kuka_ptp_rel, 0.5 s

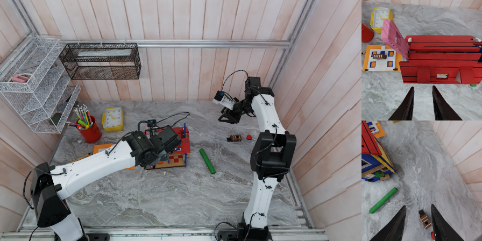R joints -5 120 114 -66 -35 -67, 471 -261 187, 31 54 -78, 90 -44 6, 45. L joints -55 100 91 -62 -30 -56, 285 31 197, 58 6 -81, 10 -100 0, 35. Camera -124 -62 877, 64 -1 -77, -1 -100 0

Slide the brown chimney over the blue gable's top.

R: PTP_REL {A1 -2.25, A2 12.80, A3 15.55, A4 -12.48, A5 11.07, A6 -19.94}
R: GRIP(44.6)
L: PTP_REL {A1 -0.06, A2 -0.01, A3 0.23, A4 -0.17, A5 -0.11, A6 -0.07}
L: GRIP(34.2)
